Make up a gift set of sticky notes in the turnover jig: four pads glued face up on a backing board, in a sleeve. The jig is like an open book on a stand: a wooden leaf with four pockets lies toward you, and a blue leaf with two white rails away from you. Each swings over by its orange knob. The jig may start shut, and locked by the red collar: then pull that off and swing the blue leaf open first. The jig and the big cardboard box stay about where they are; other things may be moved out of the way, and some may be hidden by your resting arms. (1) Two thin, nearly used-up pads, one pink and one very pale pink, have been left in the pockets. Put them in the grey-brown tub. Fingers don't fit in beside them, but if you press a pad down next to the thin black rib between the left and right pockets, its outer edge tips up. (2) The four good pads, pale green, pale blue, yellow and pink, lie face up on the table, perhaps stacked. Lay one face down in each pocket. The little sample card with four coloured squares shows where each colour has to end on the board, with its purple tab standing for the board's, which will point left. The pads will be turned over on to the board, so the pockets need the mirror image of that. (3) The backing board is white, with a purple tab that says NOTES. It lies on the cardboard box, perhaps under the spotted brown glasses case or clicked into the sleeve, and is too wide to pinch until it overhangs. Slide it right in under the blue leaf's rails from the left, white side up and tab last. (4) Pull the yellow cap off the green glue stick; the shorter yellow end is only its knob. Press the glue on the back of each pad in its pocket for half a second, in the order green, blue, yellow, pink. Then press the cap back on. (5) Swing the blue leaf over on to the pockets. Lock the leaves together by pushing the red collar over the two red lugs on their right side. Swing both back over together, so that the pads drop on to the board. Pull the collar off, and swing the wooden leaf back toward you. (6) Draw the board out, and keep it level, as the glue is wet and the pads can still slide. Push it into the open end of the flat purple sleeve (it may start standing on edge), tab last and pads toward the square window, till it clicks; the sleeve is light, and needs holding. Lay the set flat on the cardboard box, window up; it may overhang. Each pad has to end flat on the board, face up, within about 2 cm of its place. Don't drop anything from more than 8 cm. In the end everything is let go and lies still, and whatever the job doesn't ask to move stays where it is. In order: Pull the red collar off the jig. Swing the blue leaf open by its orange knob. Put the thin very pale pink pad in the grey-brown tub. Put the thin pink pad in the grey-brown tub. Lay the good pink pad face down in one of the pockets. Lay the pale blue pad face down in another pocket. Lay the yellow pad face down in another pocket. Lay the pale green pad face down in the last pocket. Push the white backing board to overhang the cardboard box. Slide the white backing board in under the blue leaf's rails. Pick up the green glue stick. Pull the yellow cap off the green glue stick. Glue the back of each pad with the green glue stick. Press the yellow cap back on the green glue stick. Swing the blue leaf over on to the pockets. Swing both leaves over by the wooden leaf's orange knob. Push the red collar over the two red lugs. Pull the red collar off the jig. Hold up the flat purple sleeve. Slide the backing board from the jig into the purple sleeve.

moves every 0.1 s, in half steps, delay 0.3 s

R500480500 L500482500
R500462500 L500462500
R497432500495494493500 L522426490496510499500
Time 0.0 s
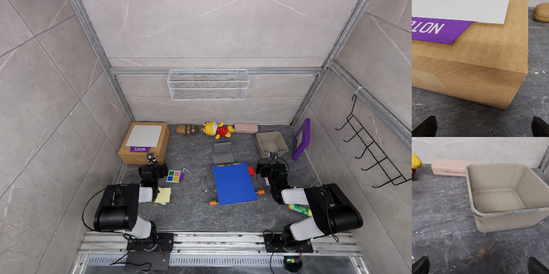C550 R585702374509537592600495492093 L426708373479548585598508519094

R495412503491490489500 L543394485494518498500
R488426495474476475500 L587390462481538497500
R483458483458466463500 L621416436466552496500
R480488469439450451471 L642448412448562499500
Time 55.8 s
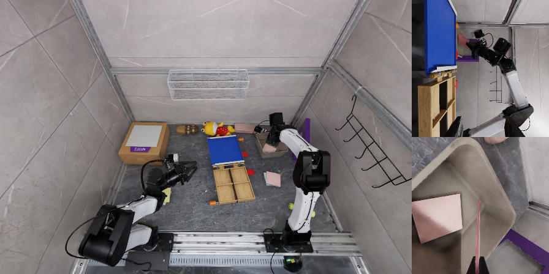C550 R602696409529582549543443570001 L488673350586500552500400500040

R495522506500498503523
R496514502497498503516
R494516498
R494518495495498503500
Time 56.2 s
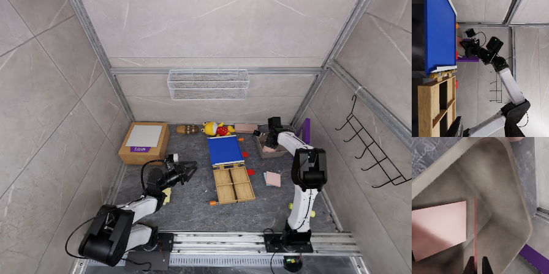C550 R602704411529582549541443571007 L488673350586500552500400500040

R494518495
R496516496
R497512495
R498508496
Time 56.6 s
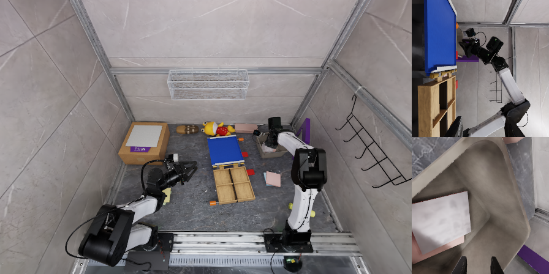C550 R602704411529581550540442571023 L488673350586500552500400500040

R498502496
R501502496
R501502496
hold
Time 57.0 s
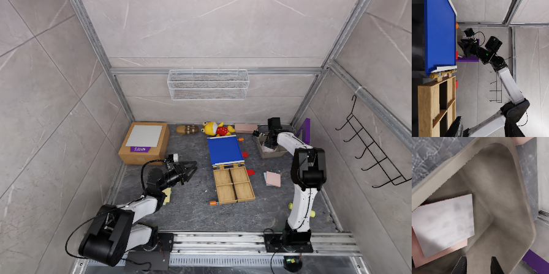C550 R602705411528582550540443572023 L488673350586500552500400500040

hold
hold
hold
hold
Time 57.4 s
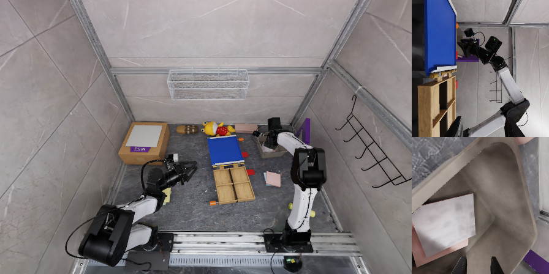C550 R602706411528583549540444572023 L488673350586500552500400500040

R498480496
R495462493
R489414479
R484364473503500500500
R477332448496498502500
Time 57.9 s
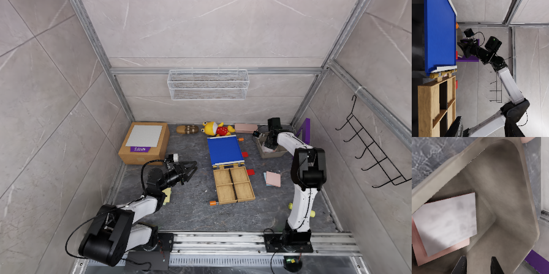C550 R602706411528583549540444572023 L488673350586500552500400500040

R475324422490498502500
R468380373469494505500
R464444332450492509500
R463518315437492511540
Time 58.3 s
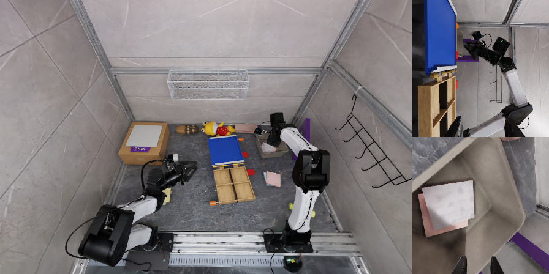C550 R601693406527585545540448575023 L488673350586500552500400500040

R465560314434492511540
R465594328438492509540
R467604348448492510531
R472590384462494509521
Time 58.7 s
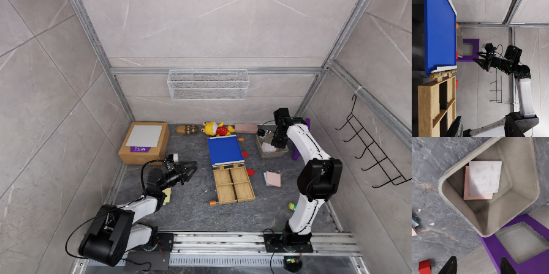C550 R598684386523593527539466585052 L488673350586500552500400500040

R474574415476494509506
R479536460492496506500
R482512484
R487492502507498504500
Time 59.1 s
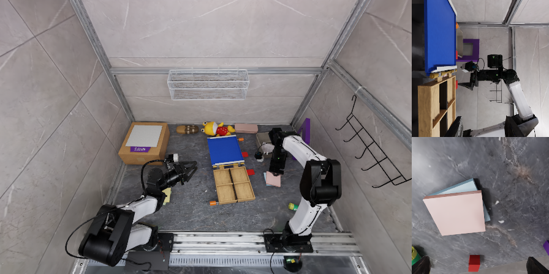C550 R595702363519598498538495593092 L488673350586500552500400500040

R489488501506498502500
R489486498
R490484496
R490484496
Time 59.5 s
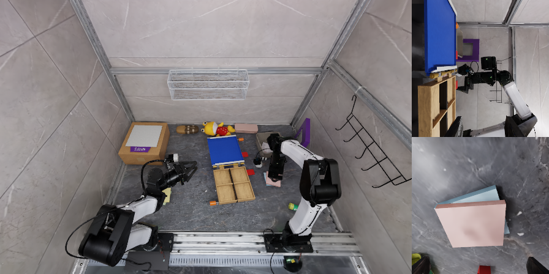C550 R594709358517598492537501593092 L488673350586500552500400500040

R490484496
R493486496
R496490496
R498496493
R498500493
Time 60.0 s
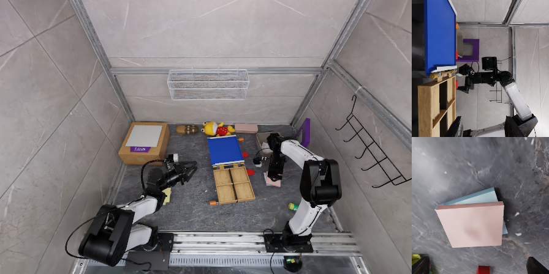C550 R593708358517598494536499593092 L488673350586500552500400500040

R500502494
R501502496
hold
hold
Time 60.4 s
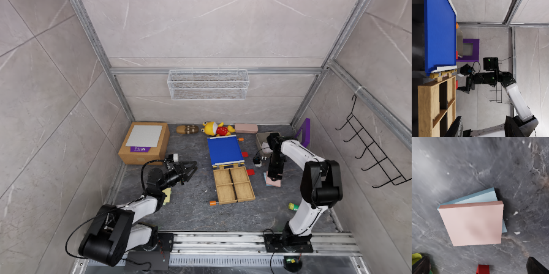C550 R592707358516598495536499593092 L488673350586500552500400500040

hold
hold
hold
R503500500502498504500 L515490508500506500540
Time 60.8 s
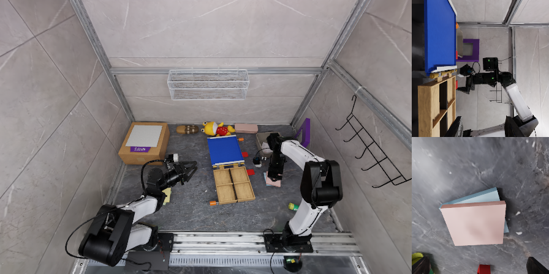C550 R592707357517598494536500593092 L488673350586500552500400500040

R504500498503498508500 L528480514500512500540
R510500495509494524500 L565450536504528498534
R518498497515490537500 L595422549508542497514
R521498500520486547500 L621404556510556495507
R516498506524482551500 L626402553507560495500
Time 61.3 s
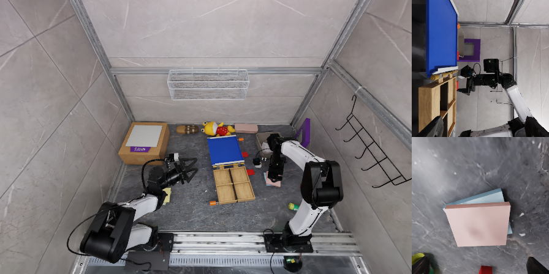C550 R592707356514599493535501594092 L490672353586501550500400501083

R495520514521480540500 L620412545504560498500
R480540522517484529500 L611422537501558501500
R475556526514486518500 L580450518497546503500
R478564528510492509500 L554474505493534505500
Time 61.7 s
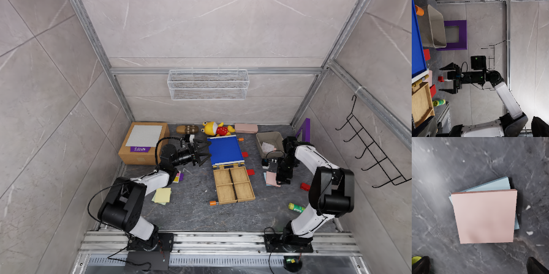C550 R597707353496600498535503594092 L505659364595496531497400495093

R485558526507494507500 L526498491490520505500
R489548525507496504500 L516502491492514503500
R493532523506496502500 L512500492493508502500
R494522522506498502500 L511498494496506502500
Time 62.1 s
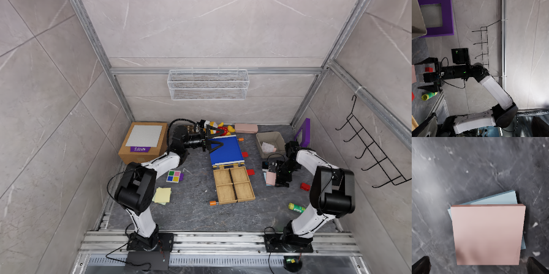C550 R596713353485599503530502595092 L519648371600494508495400491093

R494518516 L511496496
R495516512 L511494496
R495516509 L508494497
R495514509 L505498497
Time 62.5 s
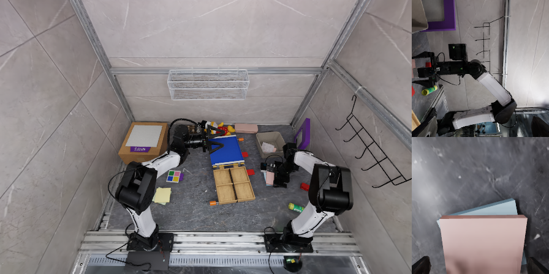C550 R595718354485599505529500596092 L520649370600496505496400495093

R493514507499498501460
R495512506499498501460
R496506504500498500460
R496506504500498500460
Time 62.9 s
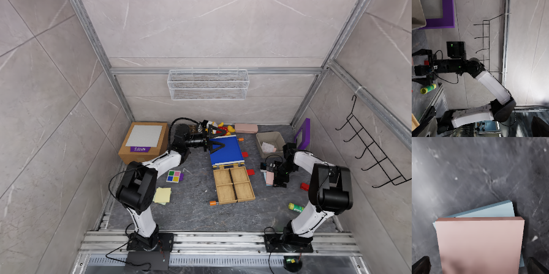C550 R595718355484599506529499596092 L521648370600496503496400495093

R497494503500498500460
R497484503
R498448506501500501490
R496412507503502503490
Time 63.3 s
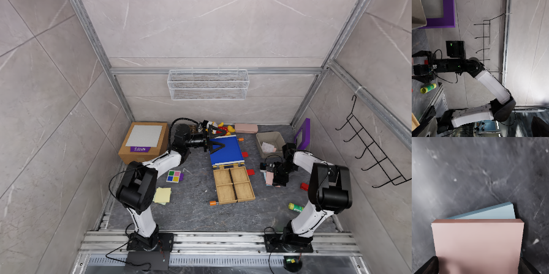C550 R594719355484599506529499596075 L522648370600497503497400496093

R484384534517510507490
R466368553530520511490
R442362574544528523490
R426362592552536532490
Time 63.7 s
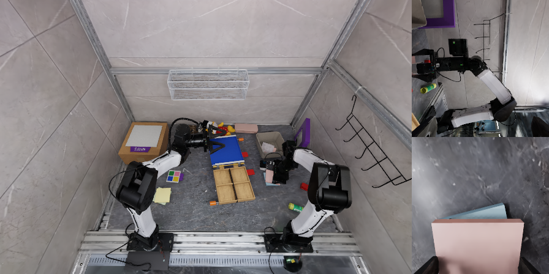C550 R593714358483598506528499596075 L522648370600497503497400496093

R415360601557538545490
R410352607561536552490
R403336604565532560490
R397322598566528567490
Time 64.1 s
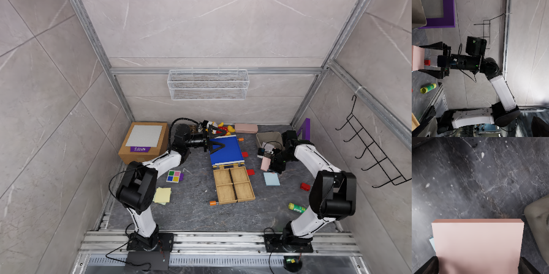C550 R584698368476594525538485591075 L522648370600497503497400496093

R387314579566518577490
R380314560562510584490
R372322523557498593490
R370322499555488597490
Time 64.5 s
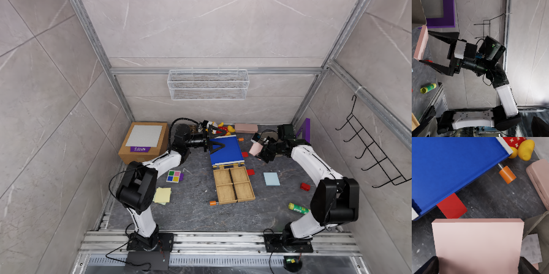C550 R570685380461579548553477581075 L522648370600497503497400496093

R373330457553472600490
R379330428552462602490
R403348404548456591490
R423362391546454581490
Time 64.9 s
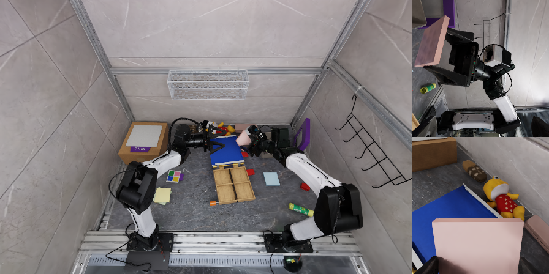C550 R549669384437547562562484576075 L522648370600497503497400496093

R458376412542466561490
R482392439537478543490
R501410469529492528490
R508434485521498519490
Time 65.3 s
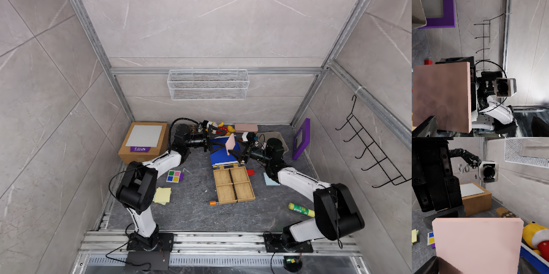C550 R531661372414509550550500587075 L522648370600497503497400496093

R509452492515502513490
R510462495513504509490
R510468498512506508490
R510470501510506506490
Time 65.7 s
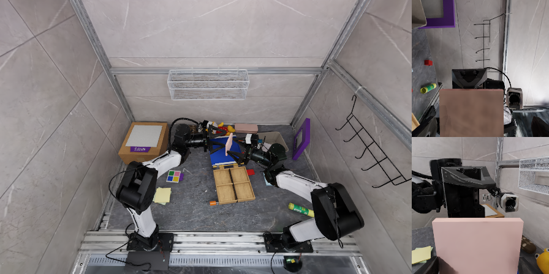C550 R527653365409490540540498591075 L522648370600497503497400496093

R508472499509506505490
R507476501506504505490
R507482501504504504490
R507484501
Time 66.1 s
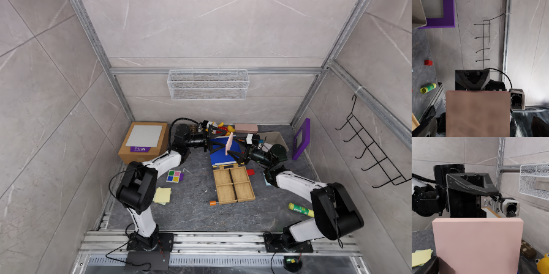C550 R527651364409487539540496592075 L522648370600497503497400496093

R504490501
R503494500
hold
hold
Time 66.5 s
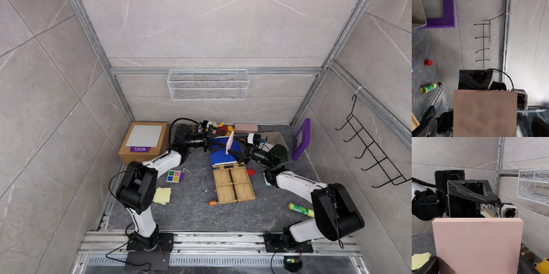C550 R527648364409484539541495591075 L522648370600497503497400496093

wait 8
L498494496
L497488495
L497490495
L497490495
L497490495
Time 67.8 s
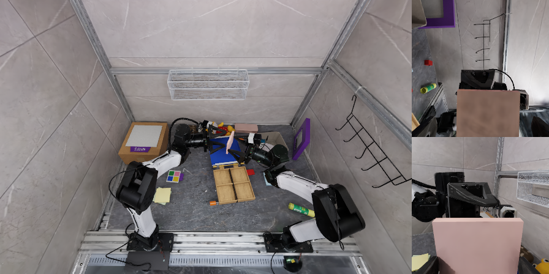C550 R528648364410484540541495591075 L522648370600497503497400496093

L497490495
L497490495
L497490495
L497490495
L497490495
L498494496
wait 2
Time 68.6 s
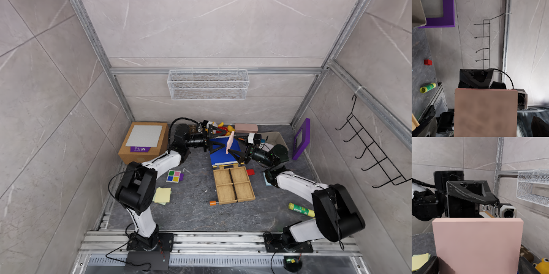C550 R528648364410484540541495591075 L521648369600497503497400496093

L500504500
L500504500
L500504500
L500504500
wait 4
L504504498500502500500
L508504494
L516504485500506500500
L523504477500508500500
L525504474500508500500
L524504476500508500500
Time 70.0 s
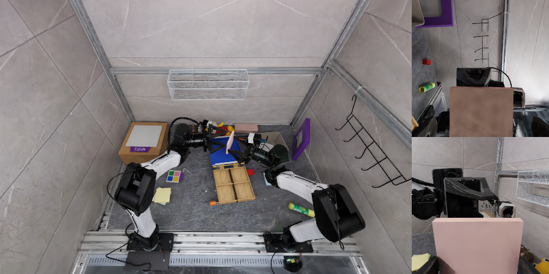C550 R528648364410484540541495591075 L522647368600496502496400495093

L516504485500506500500
L508504491
L503504497
L501504499
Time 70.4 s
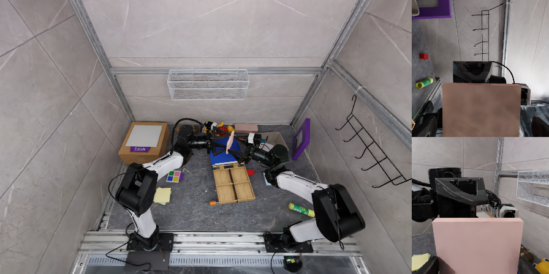C550 R528648364410484540541495591075 L526647364600496498496400496093

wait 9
L501500501500500500460
L501502501500500500460
L501500501500500500460
R499504501 L501500501500500500460
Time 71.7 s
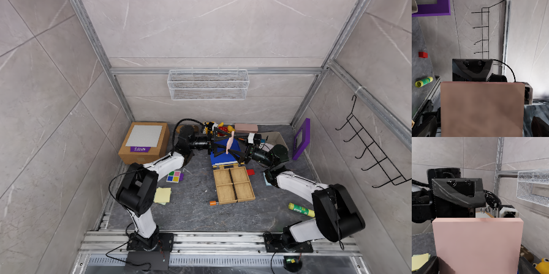C550 R528648364410484540541495591075 L526647363600496497496400495093

R500504503499500499518 L501500501500500500460
R501504501499500499518
R501504501499500499517
R499502501
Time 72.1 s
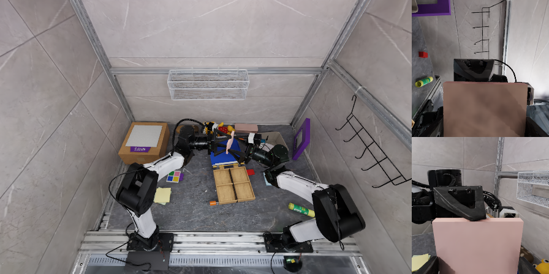C550 R528647364410484540541495591075 L526647363600496497496400496076

R511504496
R524506491
R553504480497504500500 L487502502
R576504468494506500500 L476504503
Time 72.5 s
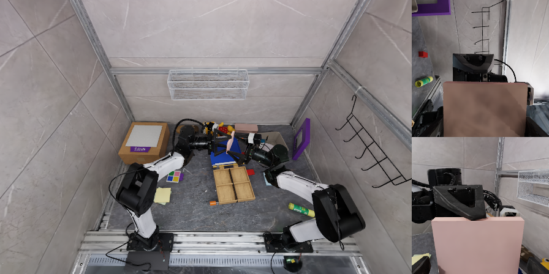C550 R528648364410484540541495591092 L527647363600496497496400496076

R590482468477520499500 L475530492519488514490
R592466472457532497500 L476554479537476530490
R591472479437546492500 L481568470556474552490
R596496494417558488500 L484570470569478567490
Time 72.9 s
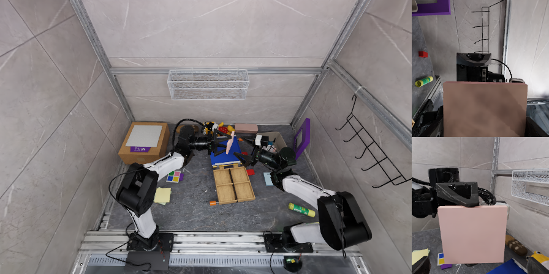C550 R537647361411485544545495589092 L526648363600497496497400495076

R601550512401568482500 L490580472571492579490
R607602515391572475500 L489594477568502589490
R612660509387572467500 L482594478565514595490
R616688496390568461500 L474592475561526597490
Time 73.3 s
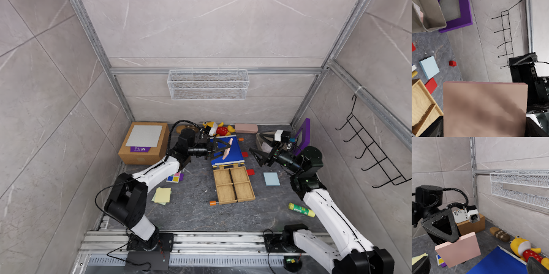C550 R549634355420492560559504580092 L524654359599513508515404476076

R611704486401560458500 L471592472555538597490
R606702479411552456500 L469598475549546599490
R596696476422544458500 L464602471541554598490
R591690476431538457500 L461596468536562596490
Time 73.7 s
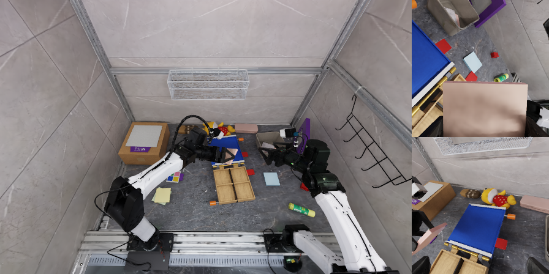C550 R566648357450538578586527543092 L525664355585551514549436441076

R585692476437530460500 L458584466531570592490
R581686481442526460500 L455576466525574589490
R571662486454520465500 L454564467519570578490
R560638492464516468500 L451556468513564570490
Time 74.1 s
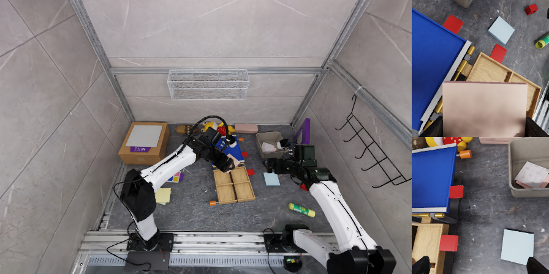C550 R579677354477575562597520513092 L526675353559580510549474417076

R546586503482510476500 L452540473505546552490
R533550508493506483500 L456524480501530538490
R522520511501504490500 L464514484497516524490
R515512508501502493500 L474508487497508516490
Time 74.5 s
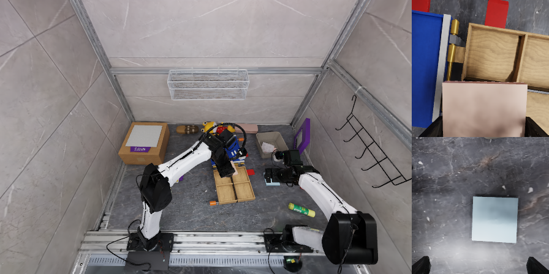C550 R587701350493591541600507501092 L525682350535593506526497403076

R510514504 L478508491495504512490
R507514501 L481506491495502509490
R506514500 L485506492496502507490
R506514500 L493504493496500504490
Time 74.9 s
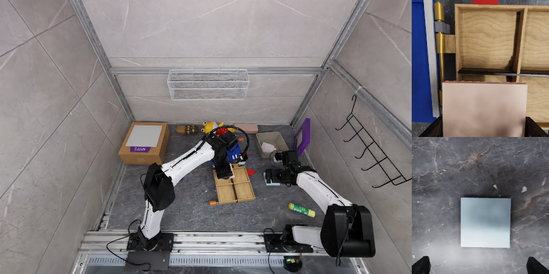C550 R590706351499592539600501499092 L522684349524597505514502401076

R504512498 L497504497
R504508498
R503502500
hold
